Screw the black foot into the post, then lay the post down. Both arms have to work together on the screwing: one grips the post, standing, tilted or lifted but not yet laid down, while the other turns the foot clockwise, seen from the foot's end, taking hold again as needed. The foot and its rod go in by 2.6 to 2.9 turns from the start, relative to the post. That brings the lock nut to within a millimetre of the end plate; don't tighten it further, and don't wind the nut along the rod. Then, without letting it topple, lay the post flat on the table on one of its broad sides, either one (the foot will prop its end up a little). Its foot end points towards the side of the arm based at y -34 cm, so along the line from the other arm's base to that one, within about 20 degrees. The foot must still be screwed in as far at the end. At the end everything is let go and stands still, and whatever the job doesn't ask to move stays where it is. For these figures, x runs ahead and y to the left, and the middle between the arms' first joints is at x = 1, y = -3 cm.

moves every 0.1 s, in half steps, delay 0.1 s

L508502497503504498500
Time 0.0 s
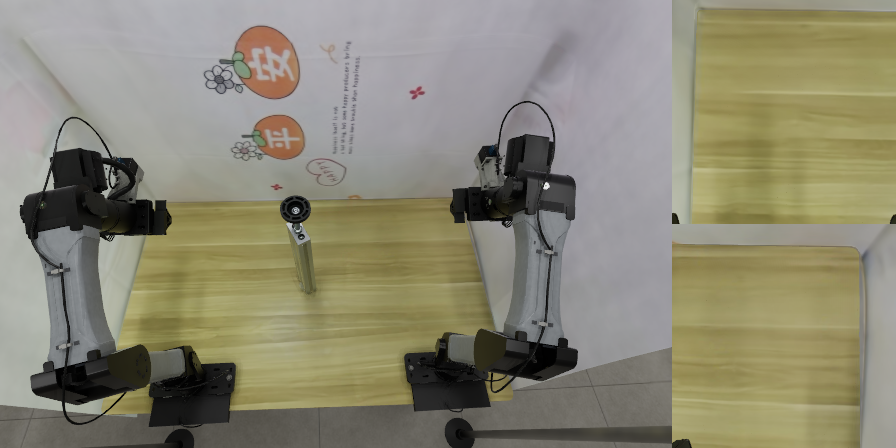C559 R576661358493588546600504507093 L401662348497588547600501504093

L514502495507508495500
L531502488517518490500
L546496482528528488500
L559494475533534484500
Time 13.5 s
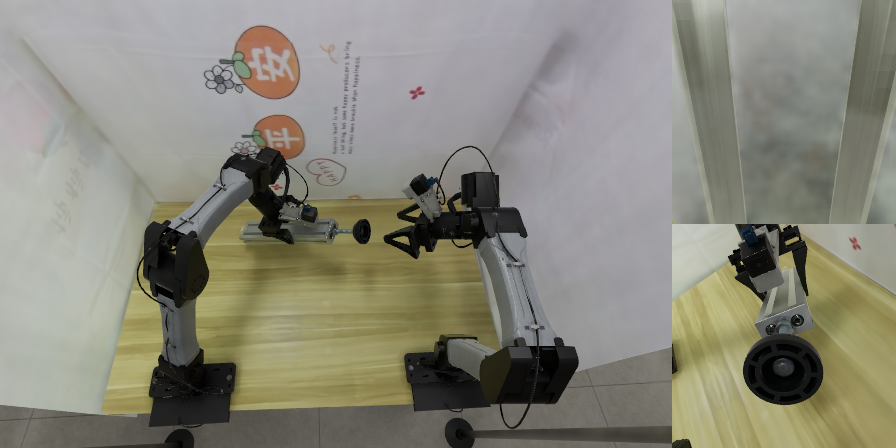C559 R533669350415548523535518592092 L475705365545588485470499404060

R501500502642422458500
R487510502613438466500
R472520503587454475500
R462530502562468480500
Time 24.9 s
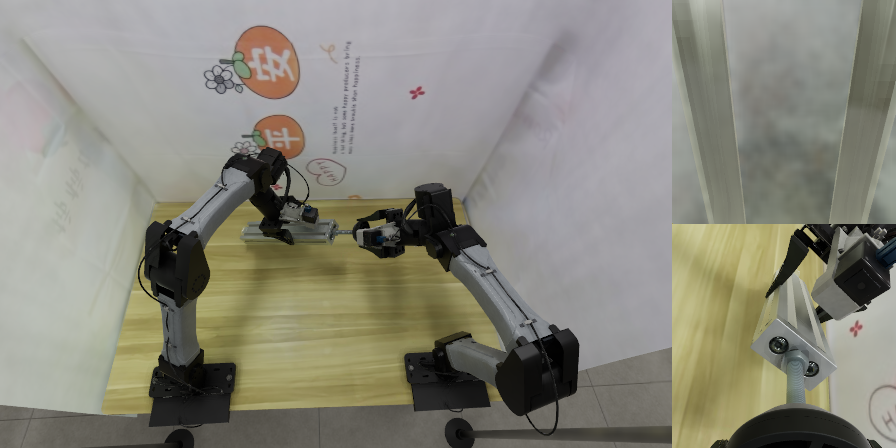C559 R515680353417549525502457590059 L475705365545588485469499405060

R499492506360580545490
R497492507358580545490
R497492507358582545490
R499492508358582545490
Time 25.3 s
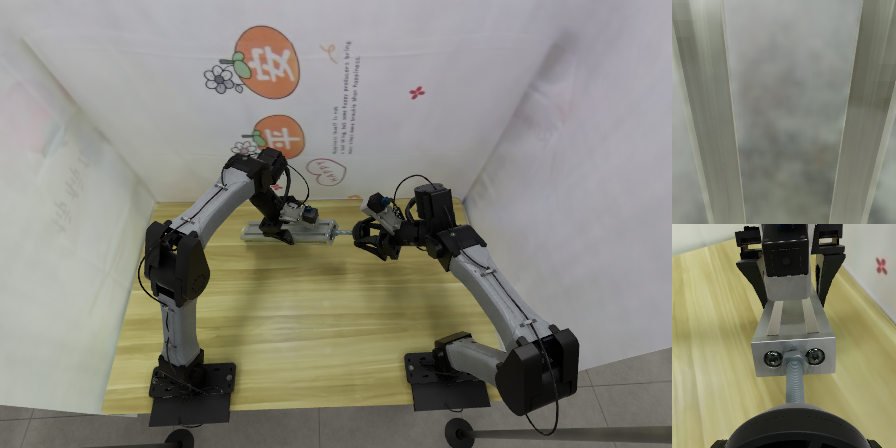C559 R515680352415548523539527588059 L475705365545588484469499405060

R500492510358582545490
R501494512358582542490
R501494512358584542490
R501494512358584542490
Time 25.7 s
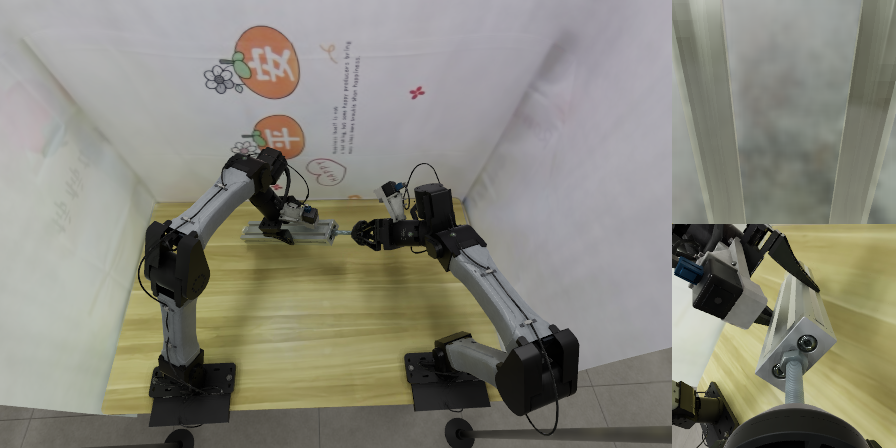C559 R514679351414546523551581529059 L475705365545588484468499405060

R502496513357584540490
R503498515357584540490
R502500513371576536490
R502500513384568531490
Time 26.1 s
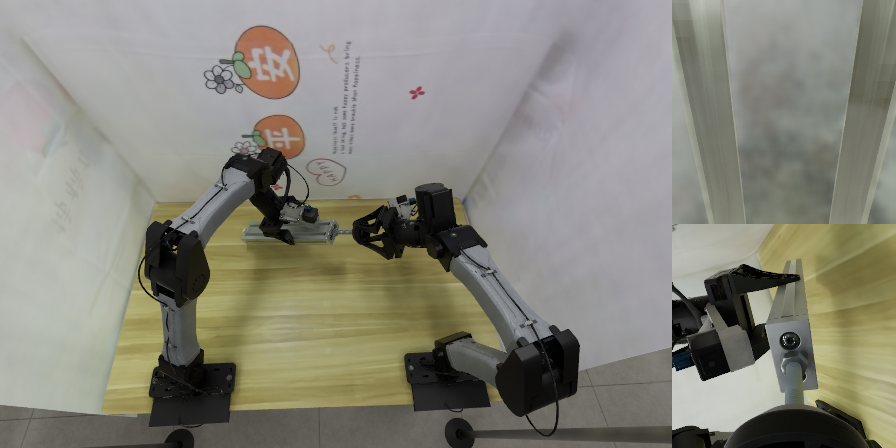C559 R514678352414545525529583453059 L476705364545588484469499405060

R503500510422548521490
R503500510454528511490
R501500509476516505490
R501498509488508501490
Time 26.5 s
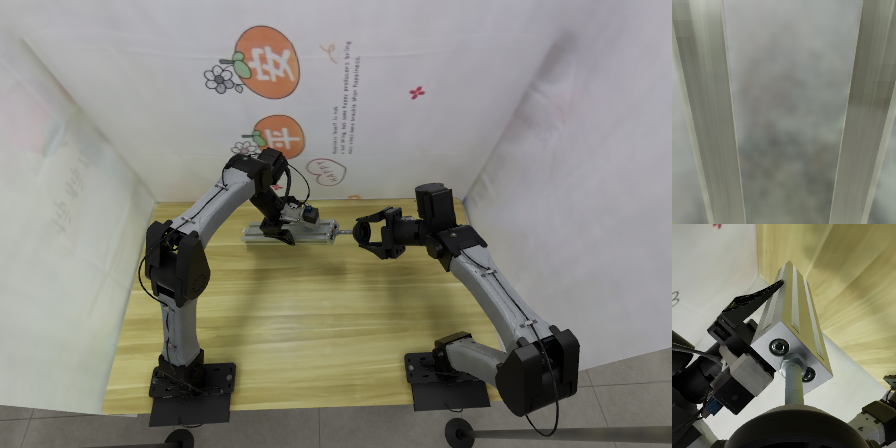C559 R514678352415545526511565425059 L476705364545588484469498405060

R501500509494506499490
R501498509
R500498507
R500498507
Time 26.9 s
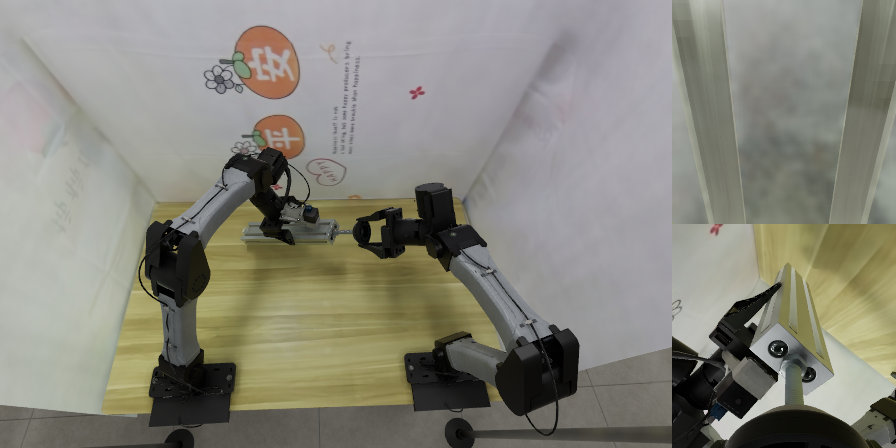C559 R514679352415546526509562422059 L475705365545588484470498405060

R499498506
R501498504
R501496504
R500496503
R500496503
R500496503
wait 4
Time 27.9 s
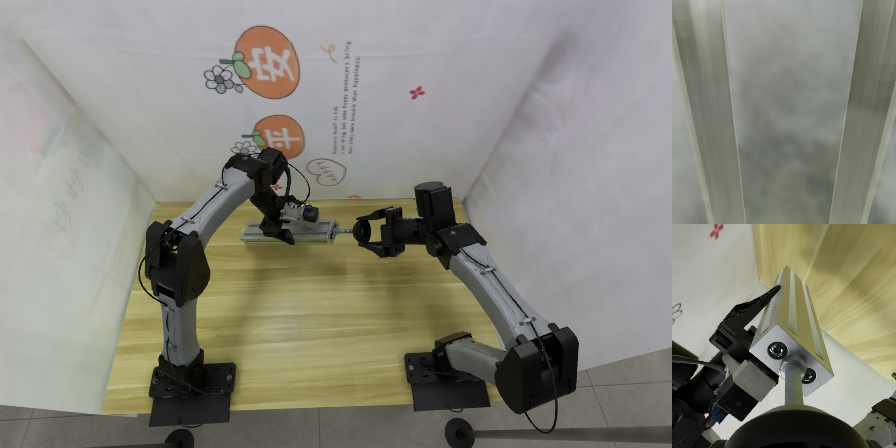C559 R514679353415546527509562422059 L475705365545588485470498405060

hold
R500496500503498500526
R500498500503498500526
R500498500503500500521
L504502495
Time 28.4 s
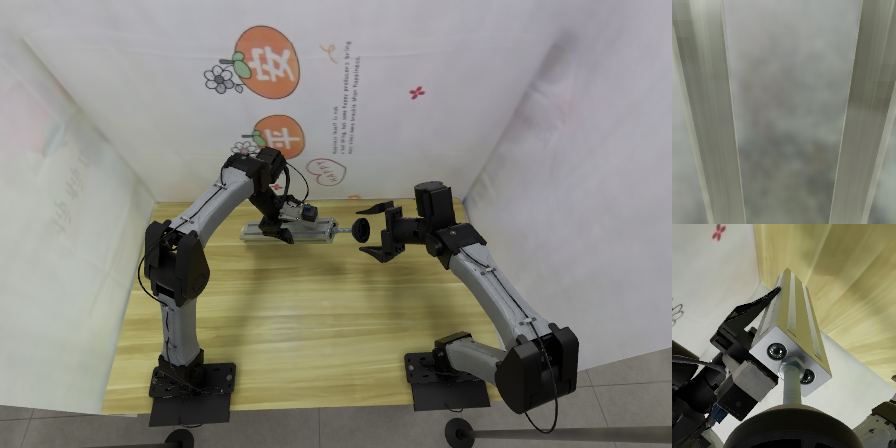C559 R515679353416546527510563423083 L475705365545588485471499404060

L505502494
L505502494
R499498498527484493500 L505502494
R499500498553470485500 L504502495
R500500497586450473500
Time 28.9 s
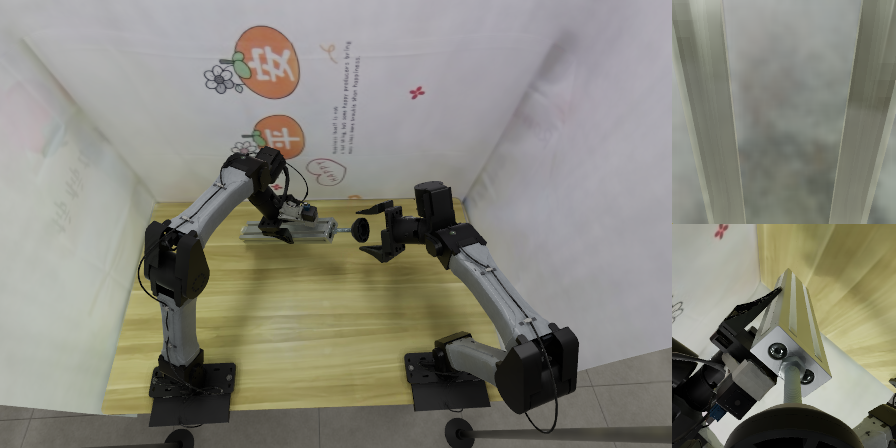C559 R515679353416546527515569429083 L475705365545588485471499404060

R500500497611436466500
R500500497629428460500
R498500497636422457500
R499500496640420455500
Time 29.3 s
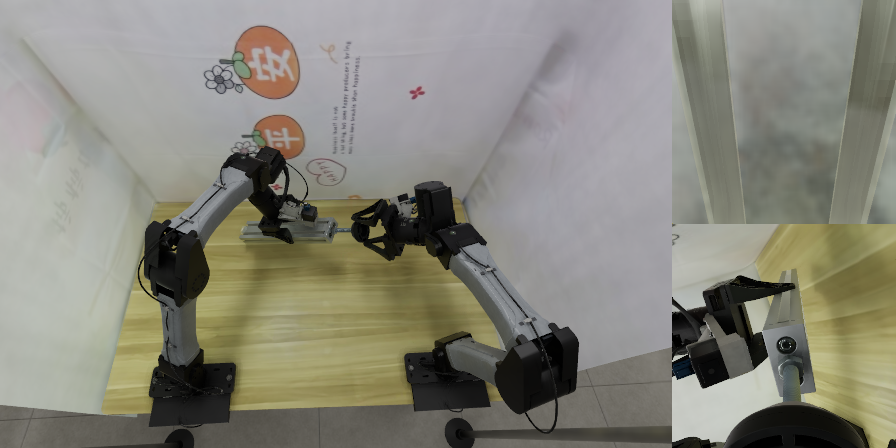C559 R515679353415546526544589486083 L475705366545588485471499404060

R499500496642420455500
R500500497642420455500
R500500497642420455500
R500500497644418454500
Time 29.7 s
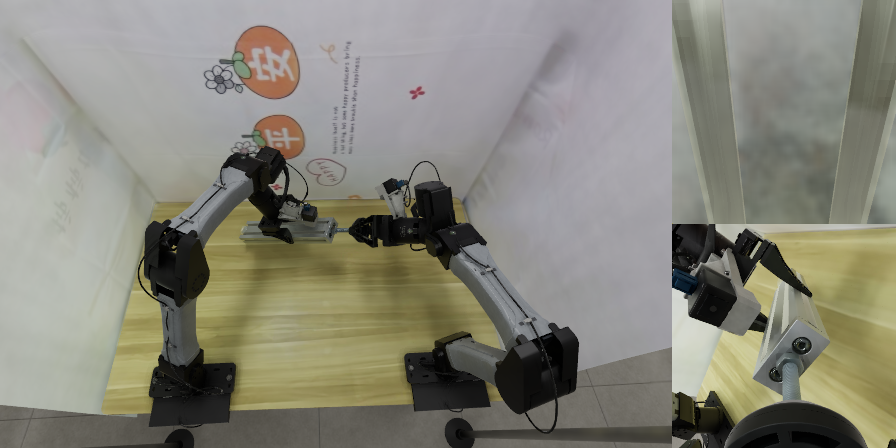C559 R515679353416547525552561560083 L475705366545588485471499404060

R500500497644418454500
R500500497644418454500
R499500496642420455500
R498500497642420455500
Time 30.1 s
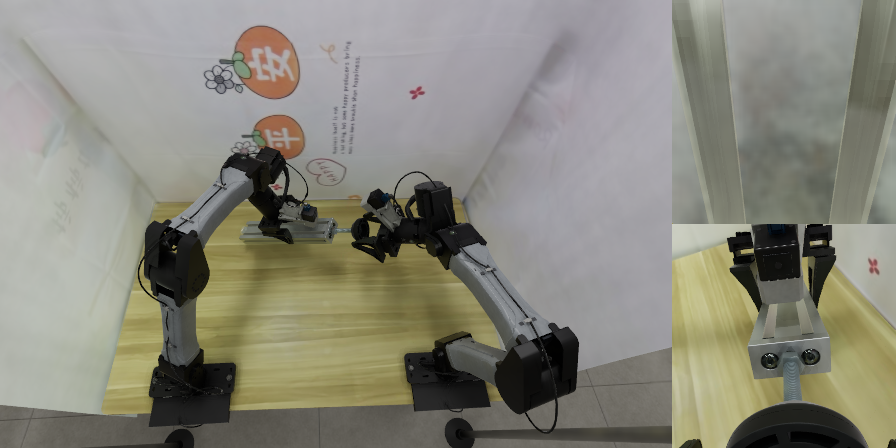C559 R515679353416549525525492597083 L475705365545588485470499404060

R499500496642420455500
R500500497629428460500
R500500497614434463500
R499500496576456476500
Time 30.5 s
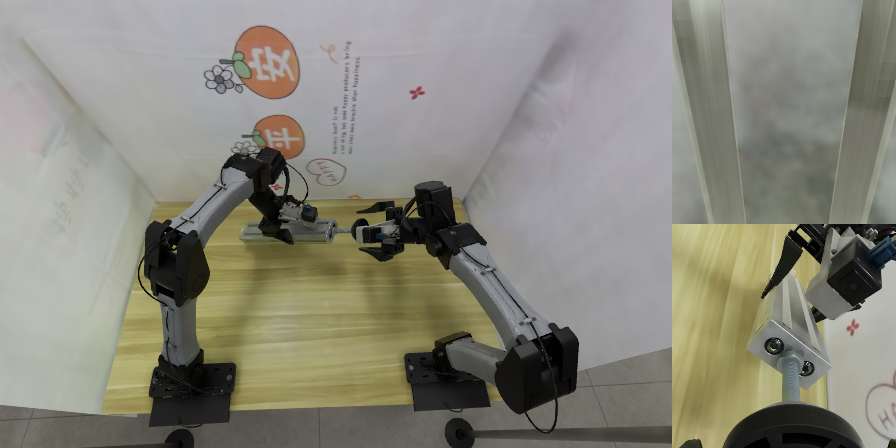C559 R515679354417549527484434573083 L475705365545588485470499404060

R499500496544474486500
R499500496520486493500
R499500496509494499500
hold
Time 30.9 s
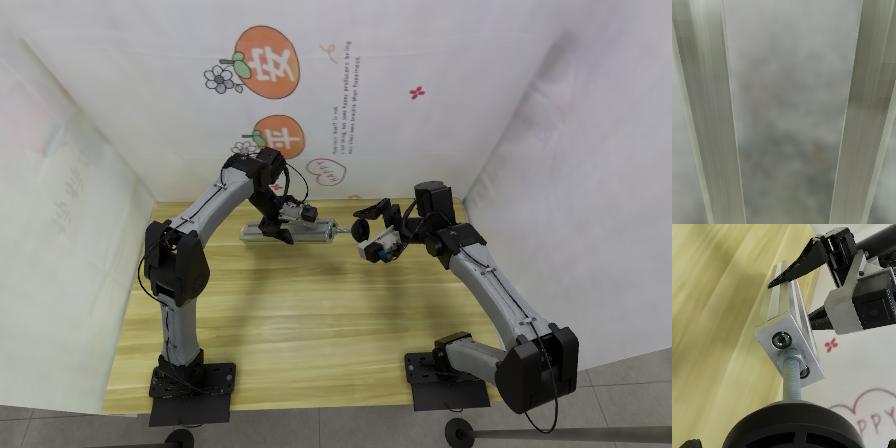C559 R515679354417550527472422557083 L475705365545588485470499404060

R499500496
R499500496
R499500496
R499502496
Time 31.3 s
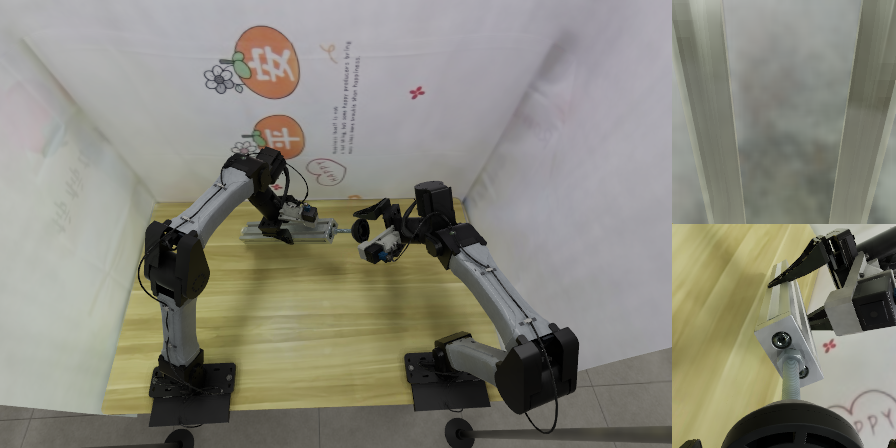C559 R515679354417549527472422556083 L475705365545588485470499404060

R500502497
R500504497
R499506496
R499506496
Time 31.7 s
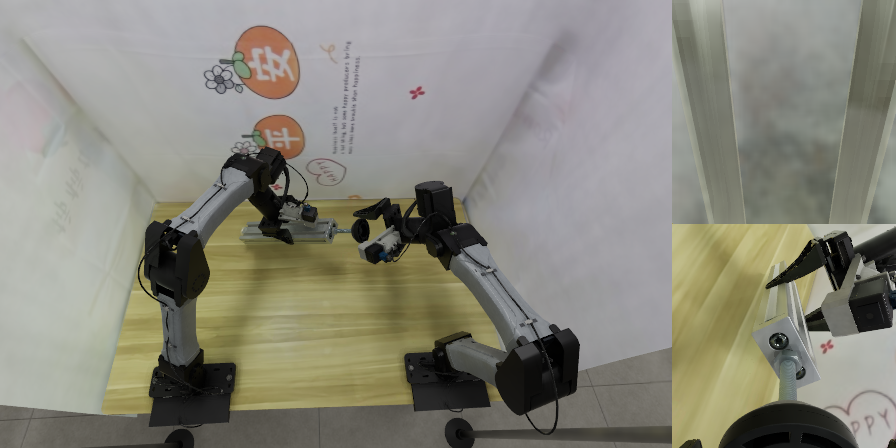C559 R515678354417549527472422555083 L475705365545588485470499404060

R500506497
R499508498497500500460
R497510500497500500460
R498508501471514508460
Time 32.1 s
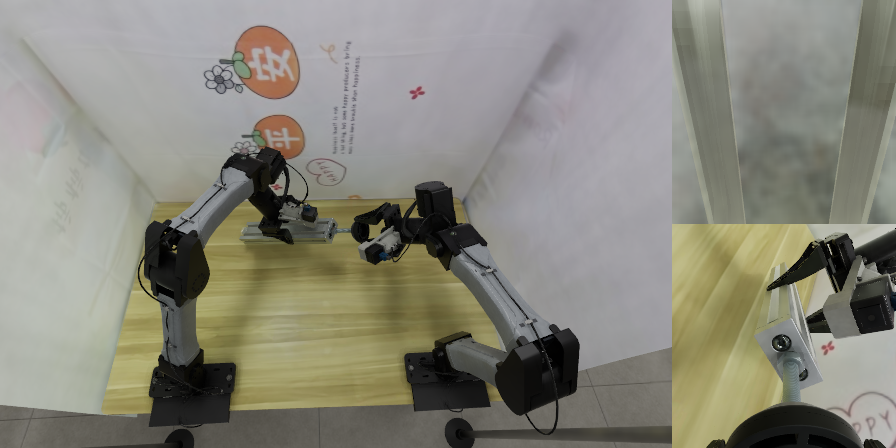C559 R515679354417549527472422556059 L475705365545588485471498404060

R498506501446528517460
R498506501411548527460
R498506501385562535460
R498506501369572539490
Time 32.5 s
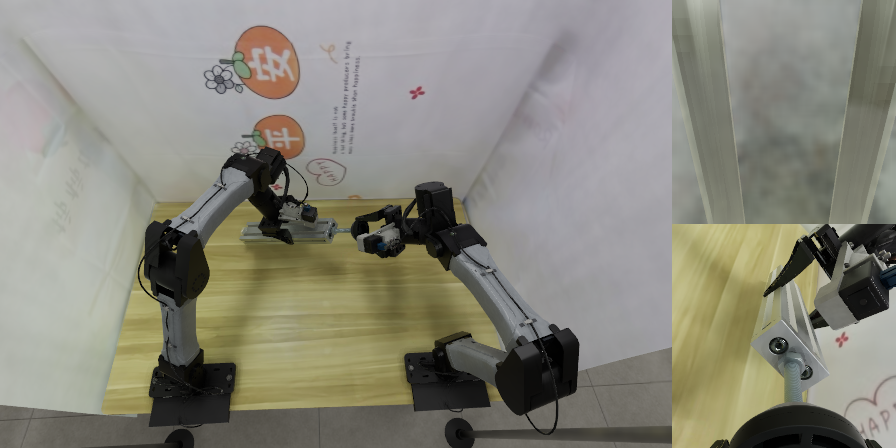C559 R515679354416548526492442581059 L475705365545588485470499405060

R498506501361576543490
R498506501356578543490
R498506501353580546490
R498506501353580546490
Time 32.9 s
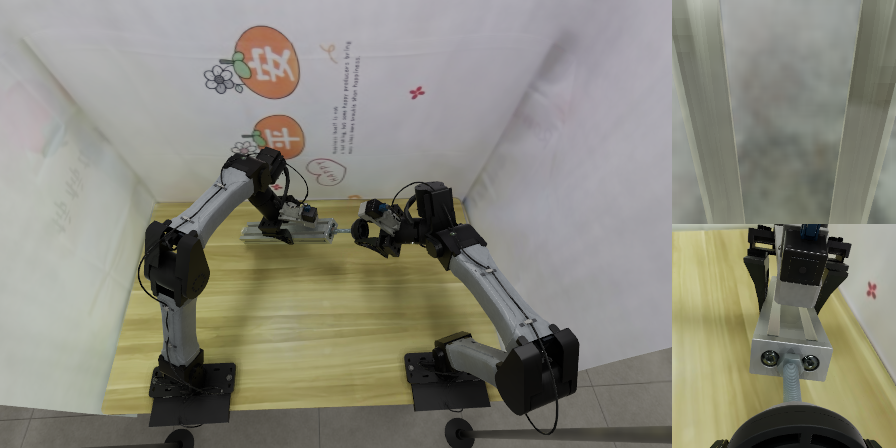C559 R515679353416548525532507594059 L475705365545588485470499405060

R497506500353580546490
R497504500353578546490
R496504498352578547490
R496502498352578547490
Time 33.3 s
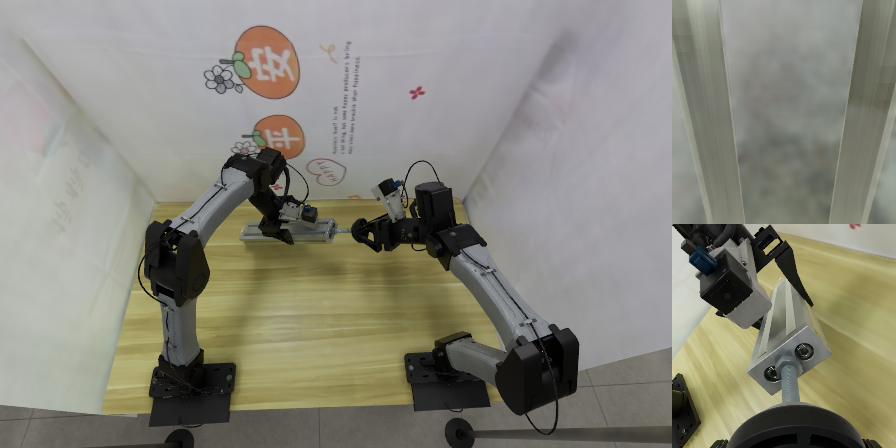C559 R515679353416547527554570547059 L475705365544588485470498404060

R495500496353578548490
R493498497356578549490
R494496499356578549490
R496494501371570543490
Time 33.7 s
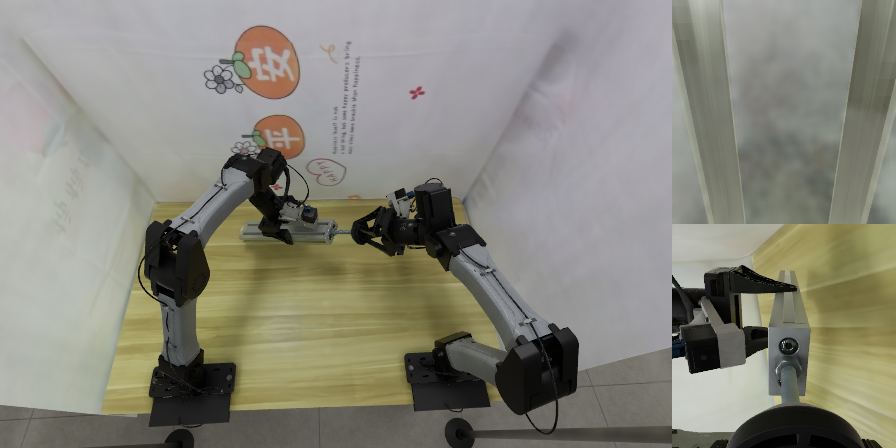C559 R515680353416547526539587468059 L474706365544589485469499405060

R495492503386564540490 L503496500
R496492505424544527490 L504496499
R497492507456526517490 L504496499
R497494507481514508490
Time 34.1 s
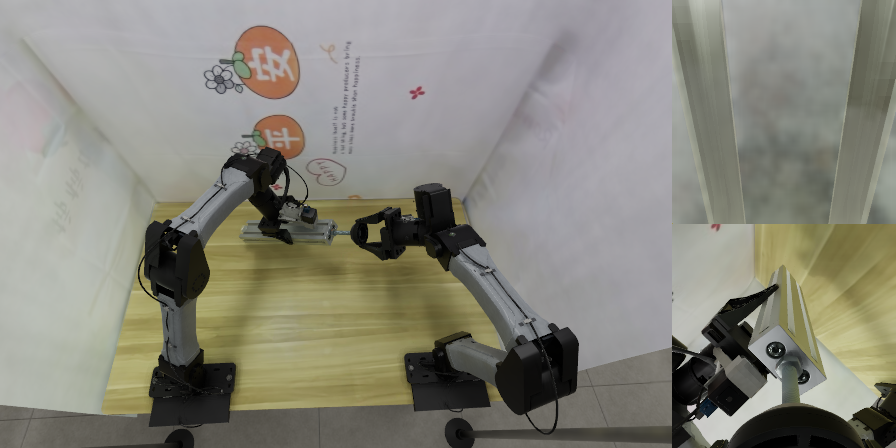C559 R514680352415547526513565425059 L474705365544588485468500405060

R496494508492506503490
R499494508
R499494508
R499494508
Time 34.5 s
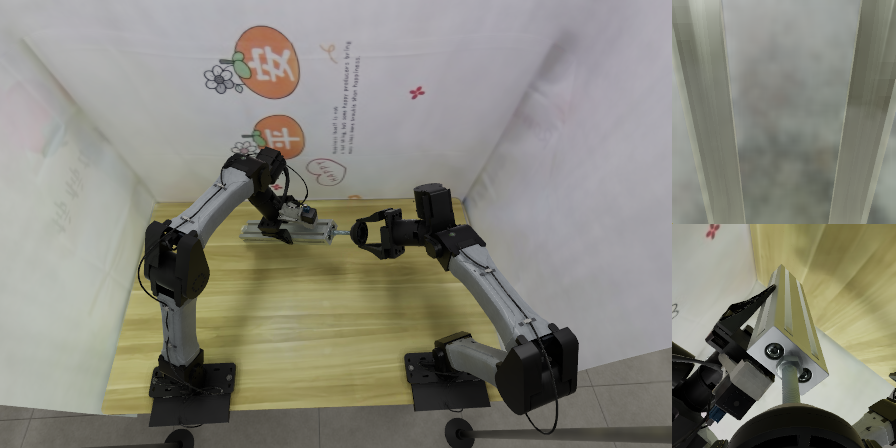C559 R514680352415546526510562422059 L474705365544588485468500405060

R499494508
R499494508
R497494507
R499492506 L503498500
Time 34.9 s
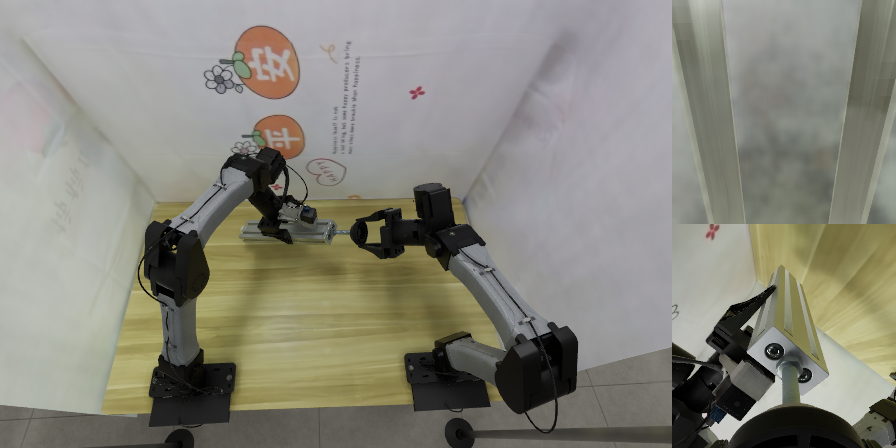C559 R514680353415546526510561422059 L474705365544589485469500405060

R499492506 L504498499
R500492503 L504498499
R500492503 L504498499
R500492503 L506498498
R500492503 L504498499
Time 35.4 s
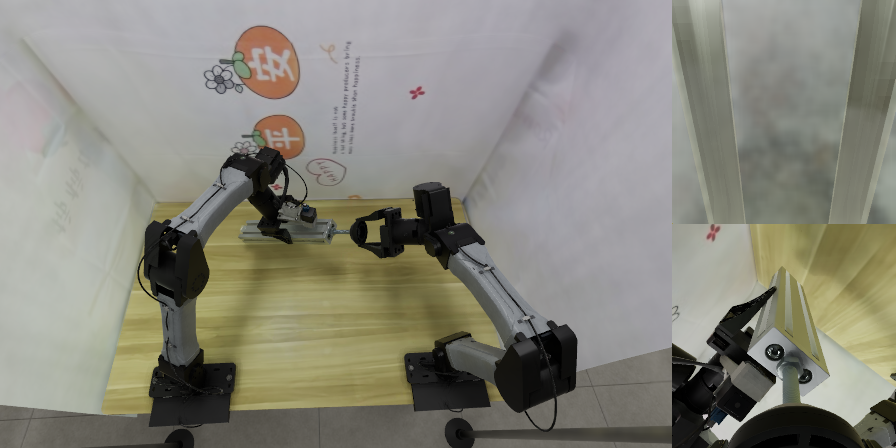C559 R514680353416547526510562422059 L474705366544588485469499405060

R498494501 L504498499
R498494501 L504498499
R499494498 L504498499
R499494498 L504498499
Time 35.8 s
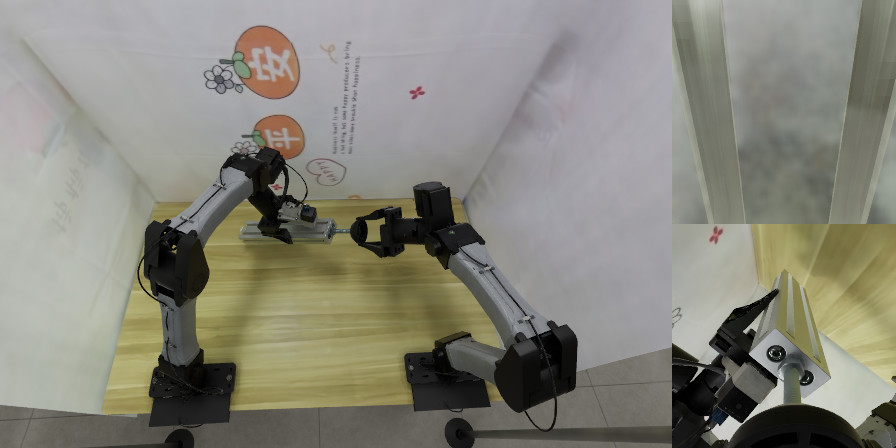C559 R514680353416547527509562422059 L474705365544588485470499405060

R498494497 L504498499
R498494497
R498496497
R498496497
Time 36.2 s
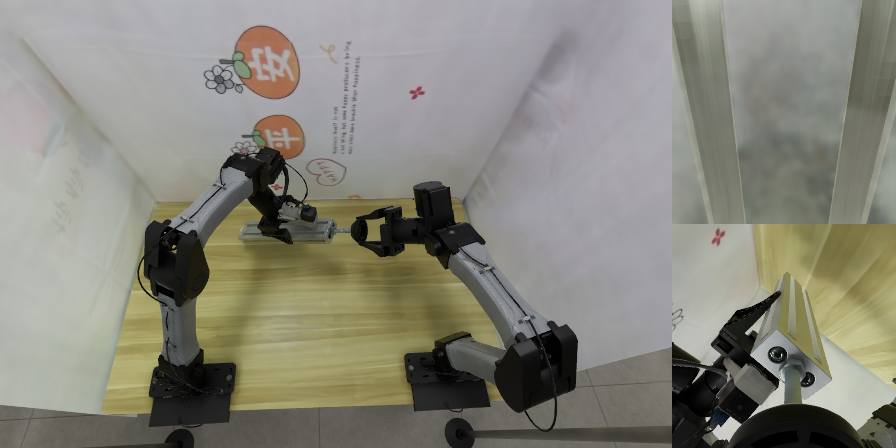C559 R515679354416547528509562422059 L474705365545588485471498404060

R497496495
R497496495502498503526
R497496495501498502526
R497498492500496503521
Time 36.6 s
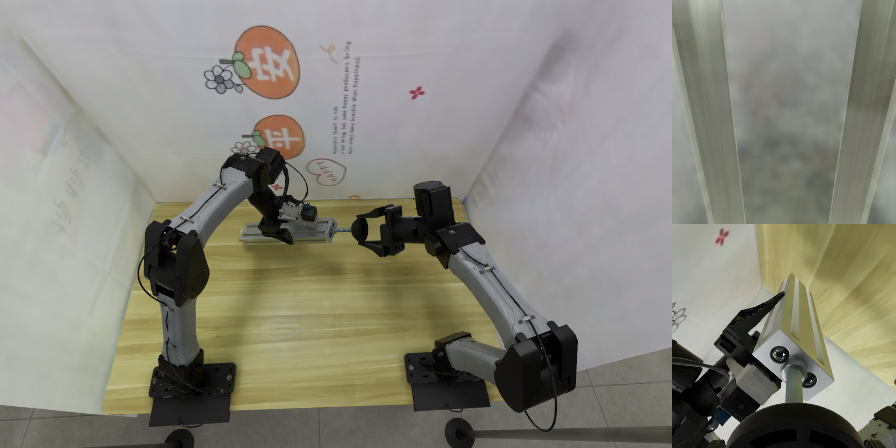C559 R514678354416546529509564424083 L476705364547586483476495403060

R501504492 L487504509511512505490
R503504493 L479508512515514507490
R504504495 L479508512515514507490
R503504498525488490500 L484508509515514507490
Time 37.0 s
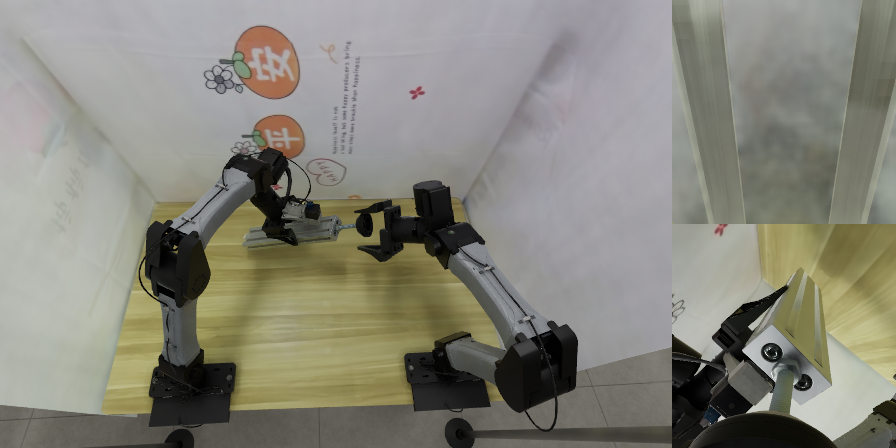C559 R514678353415545527510563423083 L477704364547586483475495403060

R504504499552472483500 L487506506511512505490
R503504500588454472500 L491504504508510501490
R503504500612440464500 L494502502506508501490
R503504500630430459500 L496502501
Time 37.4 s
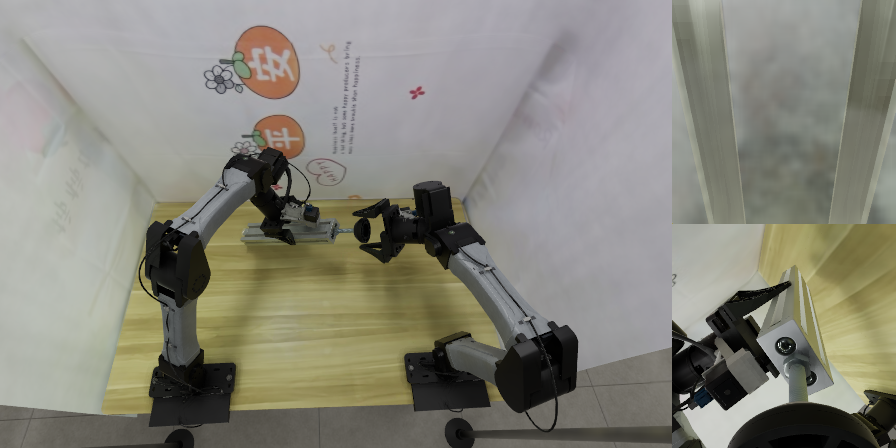C559 R514678353415545526529582451083 L476705365545588485470498405060

R503504500638426456500
R503504500642424455500
R503504500644424454500
R503504500644422454500
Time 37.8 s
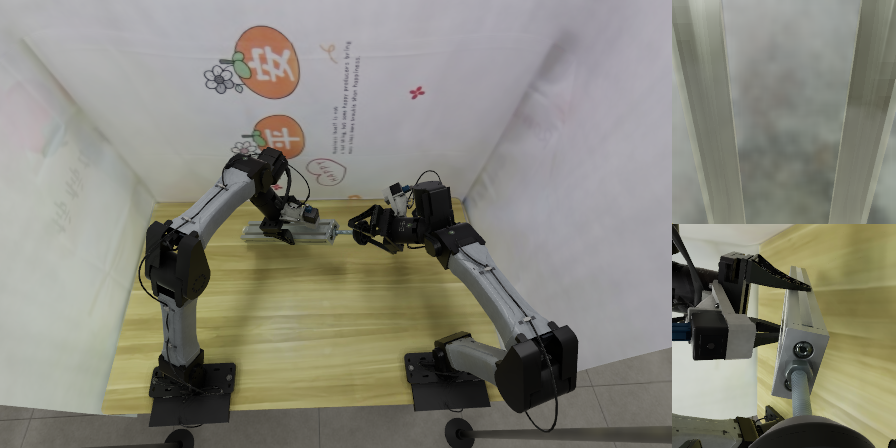C559 R514679353415546525551582525083 L475705365545588485469499405060

R504506502646422453500
R504506502646422453500
R504506502644422454500
R504506502644422454500
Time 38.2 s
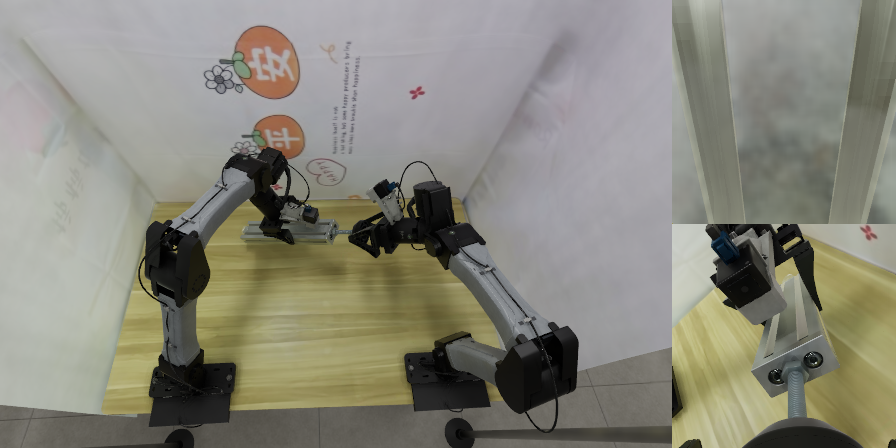C559 R514679353415547524541529586083 L475705365545588485469499405060

R503506500644422454500
R501506502644422454500
R501506502643422452500
R503506500627430458500
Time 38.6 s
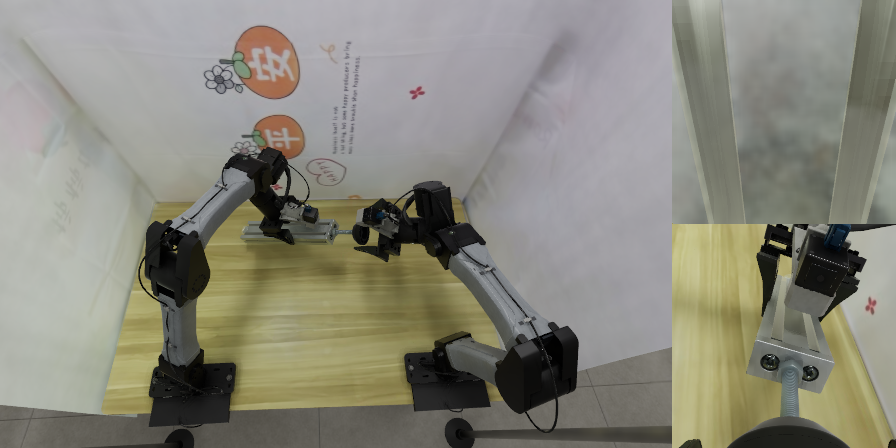C559 R514679353416548525502458591083 L475705365545588485469499405060

R504506502614440463500
R502504503577460474500
R502506503546478485500
R502506503523490491500
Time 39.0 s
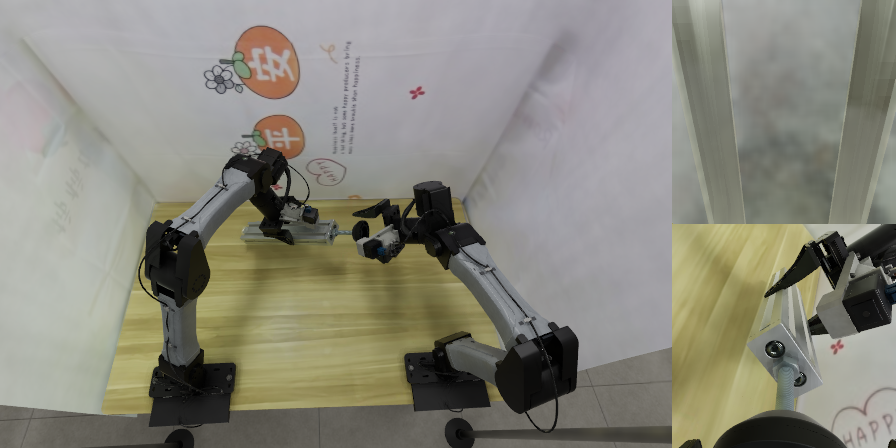C559 R514679354417549525474424560083 L475705365544588485469499405060

R502506503511496495500
R502506503
R502506503
R502506503
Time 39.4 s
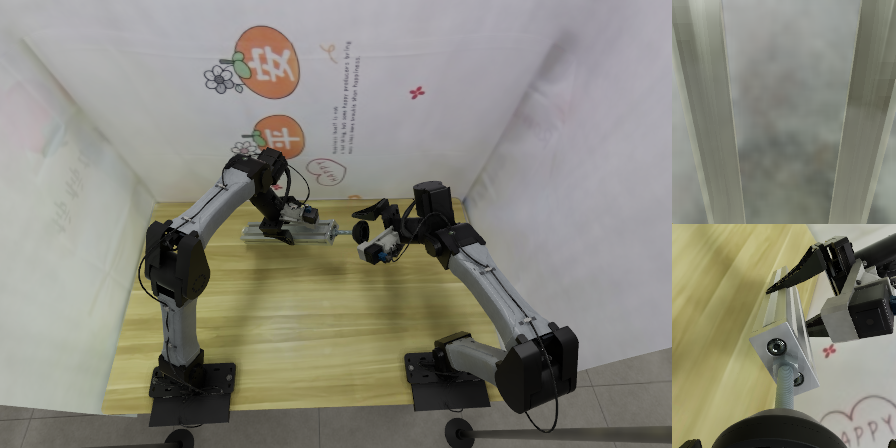C559 R514679354417549526471422555083 L475705365544588485469499405060

R503504500
R503504500
R500504500
hold
